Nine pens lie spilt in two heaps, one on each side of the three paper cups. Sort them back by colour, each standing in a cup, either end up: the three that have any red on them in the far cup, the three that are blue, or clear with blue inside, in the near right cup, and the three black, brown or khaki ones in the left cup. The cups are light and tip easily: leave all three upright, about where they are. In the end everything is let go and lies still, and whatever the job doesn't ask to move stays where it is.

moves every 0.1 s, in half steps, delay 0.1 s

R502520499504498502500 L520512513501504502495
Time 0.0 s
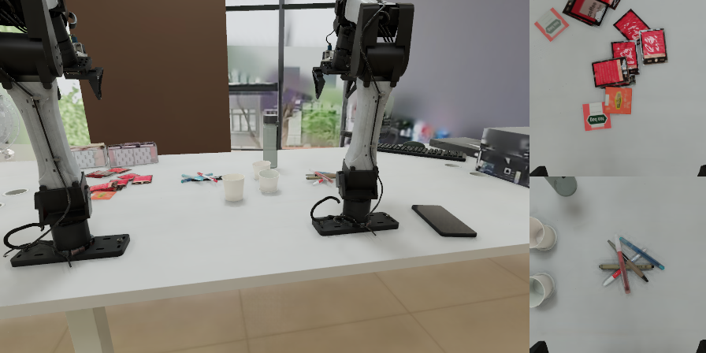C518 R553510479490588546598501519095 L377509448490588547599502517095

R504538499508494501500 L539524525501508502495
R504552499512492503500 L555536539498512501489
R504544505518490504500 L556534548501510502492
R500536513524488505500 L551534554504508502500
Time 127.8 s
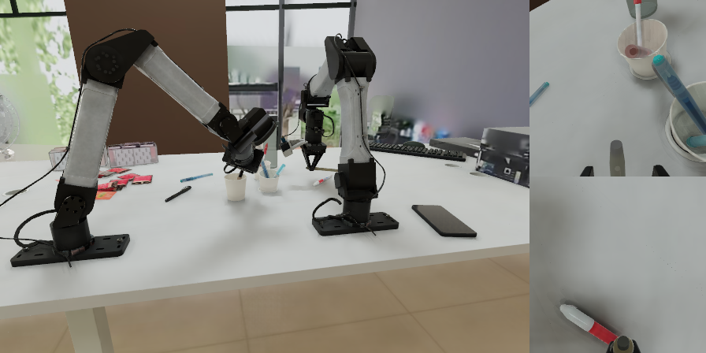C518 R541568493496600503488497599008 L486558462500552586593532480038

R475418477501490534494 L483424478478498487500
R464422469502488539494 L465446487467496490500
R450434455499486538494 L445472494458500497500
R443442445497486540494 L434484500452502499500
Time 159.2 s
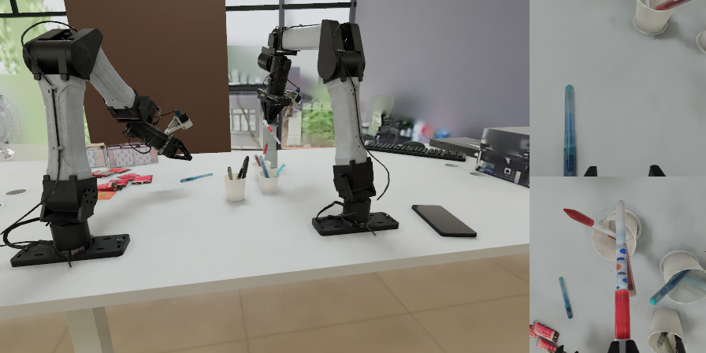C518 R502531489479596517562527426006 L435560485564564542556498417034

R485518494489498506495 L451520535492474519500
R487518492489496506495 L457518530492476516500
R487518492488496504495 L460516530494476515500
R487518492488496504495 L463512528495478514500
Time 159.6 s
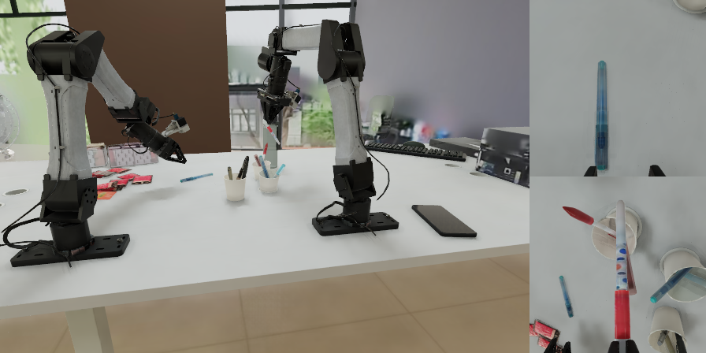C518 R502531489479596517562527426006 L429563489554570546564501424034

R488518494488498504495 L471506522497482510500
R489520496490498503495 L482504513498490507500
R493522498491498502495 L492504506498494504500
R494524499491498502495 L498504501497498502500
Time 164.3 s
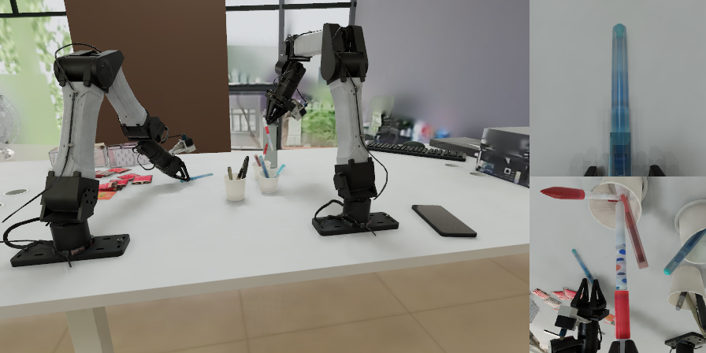C518 R502531490450587502543526414005 L430580494550575543565501424034

R478494501493510540496 L500500510506500498500
R479510509500506533496 L500504507
R481528512504502522496 L499506506
R484540512507500515496 L499506506
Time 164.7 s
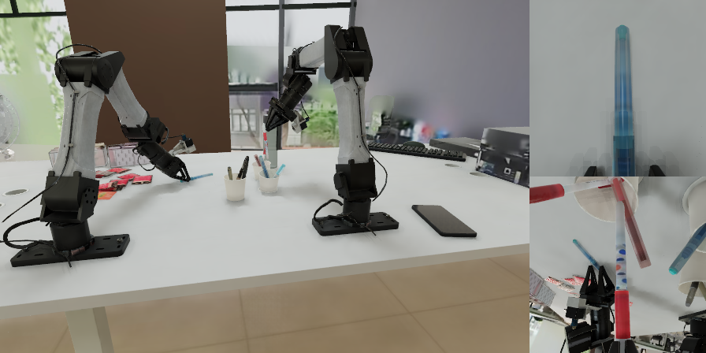C518 R501539490437578498534524409005 L430581495550575544565501424034

R488530514507498512496 L499504506
R489536516507500510496 L500506503
R492546519507500510496 L500508503
R491556514505500506496 L498508501
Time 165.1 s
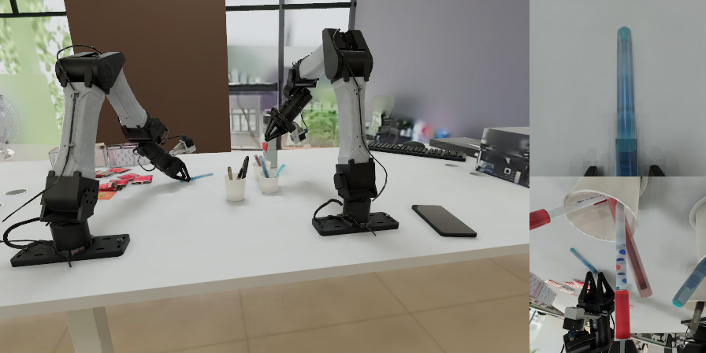C518 R500547491435576499533526409005 L430581495550574545565502424034

R492554516505498506496 L498508501
R492536516506498505497 L499508498502500499466
R492520513508498507497 L499508498500500500466
R492506509505500506533 L498508497499500498486
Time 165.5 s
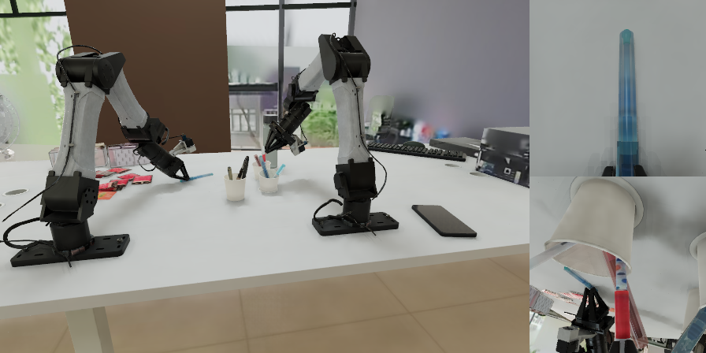C518 R500556492435576499533526409005 L431581496550574545564503424007

R492498506505500506533 L498510497499500498494
R494494505502500506522 L498480501503502500494
R494494502 L499450506507502502494
R494492499 L498438507507504502494
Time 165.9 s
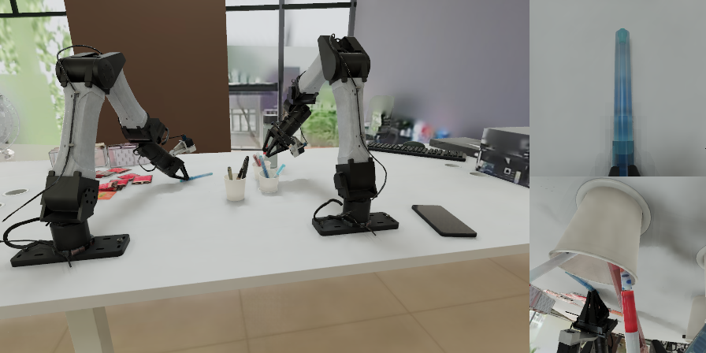C518 R500557493435576500532529410036 L431581496550574545564503424007

R494494499 L501410504509506506494
R493494498 L505382506513510510494
R493494498 L506384508516510511494
R502464496502498503500 L516372501519514518494
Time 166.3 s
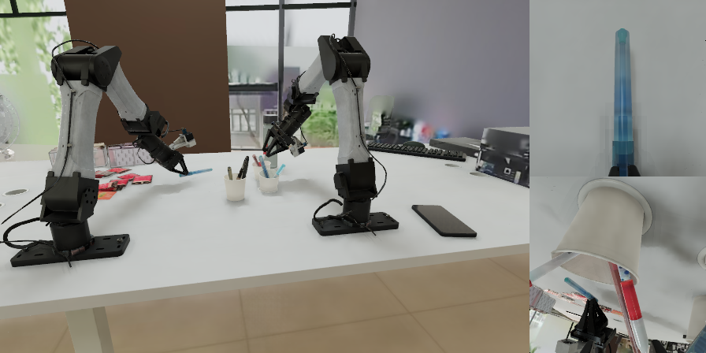C518 R500557494434576501532529410036 L431571496549575544562506422007

R509434496505498504500 L523372487518518527494
R518424494508496501500 L531376479516520531494
R522416496514494499500 L537378477519520531494
R522422493516492495500 L530396477516518528494
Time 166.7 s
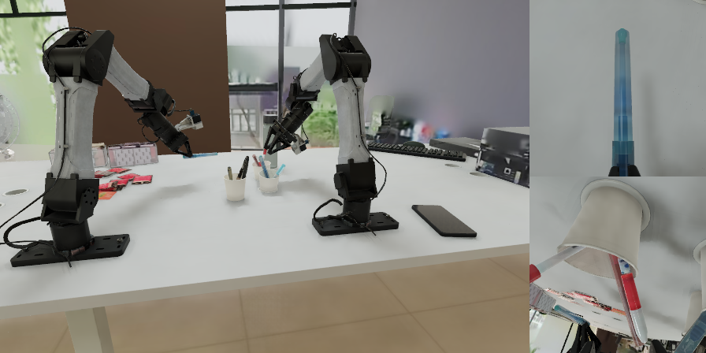C518 R503552494435576501533529410036 L438555495545577545553518417007

R521432491520488493500 L532412473515516529494
R524438495523484490500 L537418472515514529494
R522444496524484489500 L541418471516514528494
R527442499529482488500 L552420473516516528494
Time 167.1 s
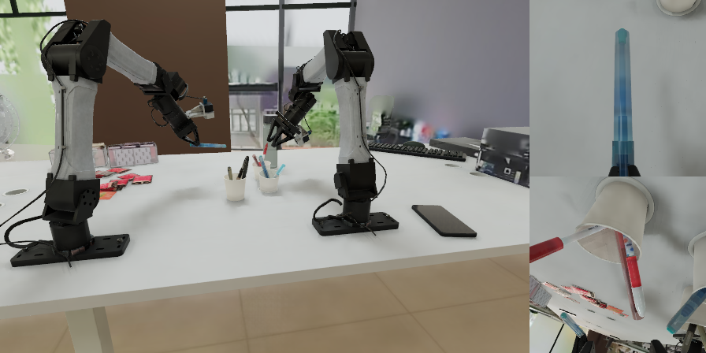C518 R505548494437578502539533414036 L445548491539581544543526413007

R530440503532480486500 L556426475515516529494
R528442504530480487500 L547440479513512528494
R532440506530480487511 L549450478513512528494
R534442505530480487511 L547462476512510529494
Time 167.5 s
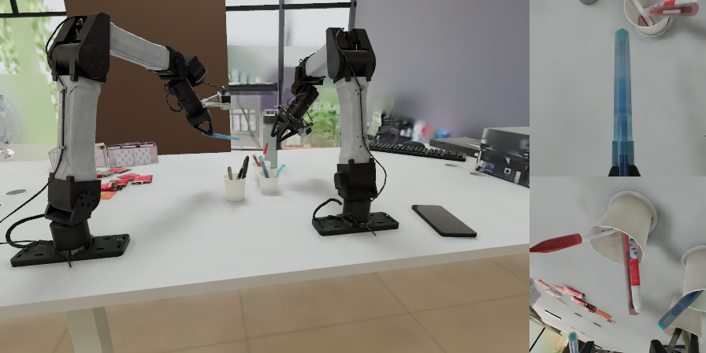C518 R509544495442581505549541423041 L458538486533583546528538412007

R534442505530480487506 L551464478512510529494
R538440507532478486509 L559466478512512529494
R538436507533478485509 L559466478513512530494
R538438507532478486505 L551472481512512529494
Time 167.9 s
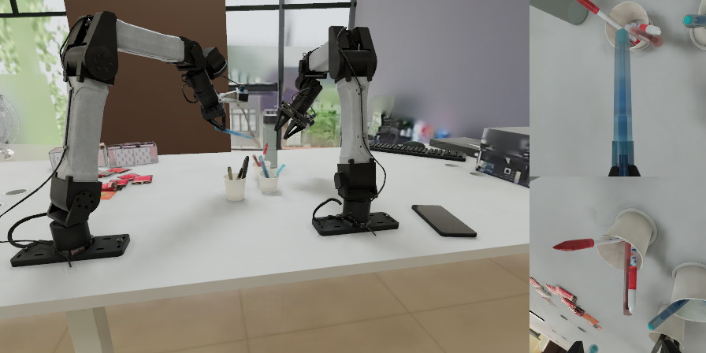C518 R515540497446583510558546433055 L470533481526584547515545412007

R540446510531478484509 L551476478513512530494
R541452511528476484509 L553480477514512532494
R536458511525478486505 L545482480513510528494
R538456514528476484506 L550486480513514530494
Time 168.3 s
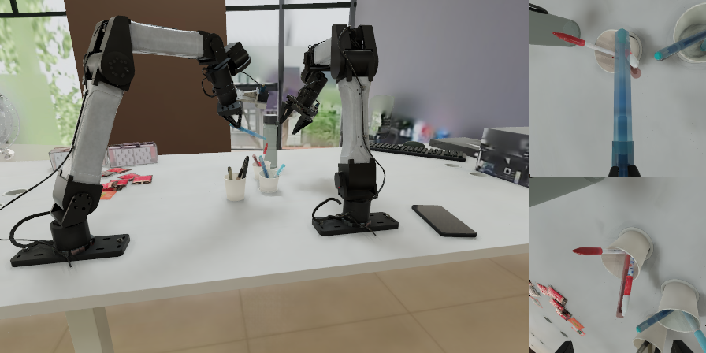C518 R521535500450585515567549445063 L483531476519585550499551414007

R542458516529474483506 L550490480515514533494
R533464510523480485500 L531490491513510528494
R532466513525480486500 L530498487512510526494
R531468511525478483500 L527500489511508524494
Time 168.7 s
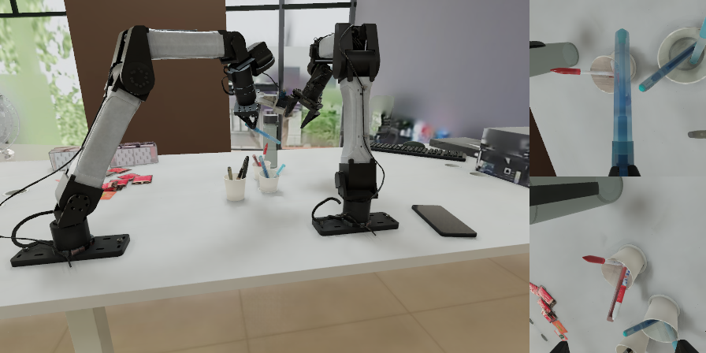C518 R526531503454586520575550458068 L493532471513584552485553417007

R524470509520482487500 L517494499512504519494
R524456509525482486500 L518496497509504516494
R524452505526484488500 L512496493509504516494
R518454501523486490500 L507490500508502511494
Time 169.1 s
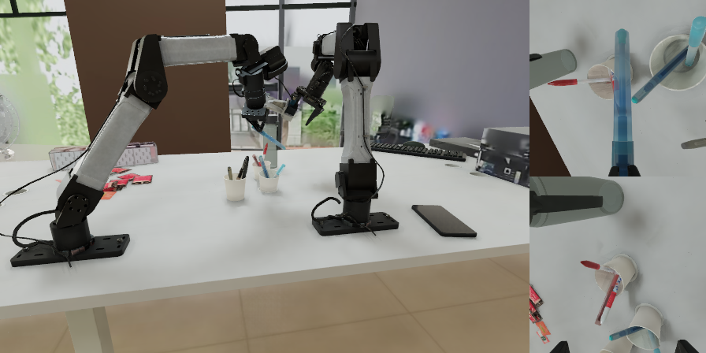C518 R530529504456587524581549469068 L498533470508583554478555419007

R520458500520488490500 L502500499503502508494
R517456499520490490500 L496510498498502507494
R513456500520492493500 L494508502
R512460499515494493500 L494508502
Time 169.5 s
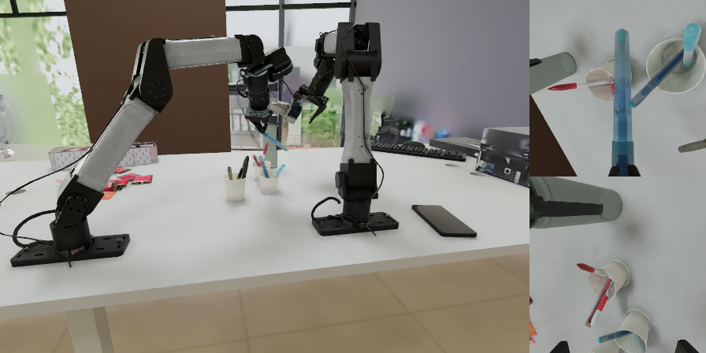C518 R533528505459587526585548476068 L499534469507584554475554420007

R510458497515496493500 L497504502
R508458497514496495500 L495502504
R505462496512498496500 L495502504
R504468495509500498500 L497502502
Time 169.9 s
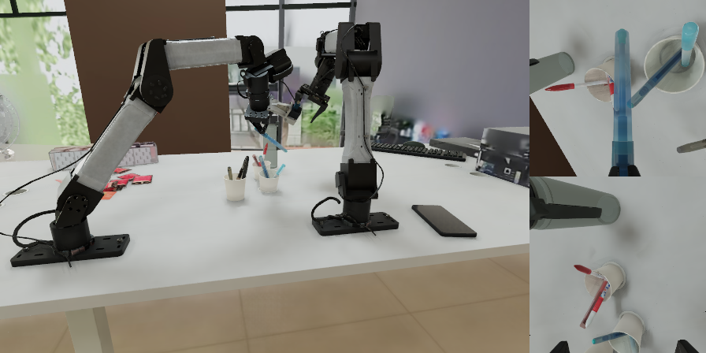C518 R534528506460587527586546478068 L499535469506584554475554420007

R502476496506502498500 L497502502
R501482494503502500500 L497502502
R501488494 L497502502
R500492493500504500500 L495502504
R500492493 L495502504
R501490494 L497502502
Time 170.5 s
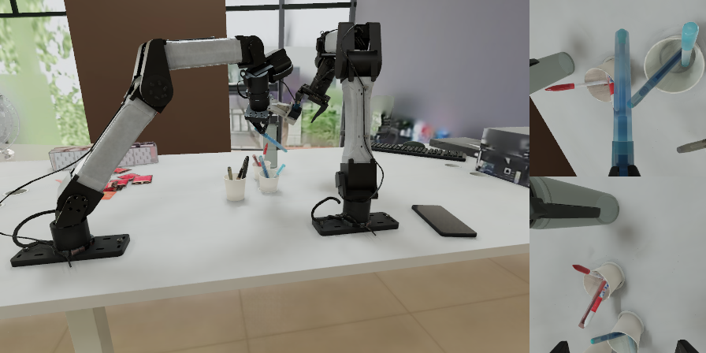C518 R534528505460588527586546478068 L499535469506584554475554420007

R499488496 L497502502
R499488496 L495502504
R499488496 L497502502
R499488496 L497502502
R499488496 L497502502
R499488496 L497502502
R499488496 L497500502
R499488496 L497502502
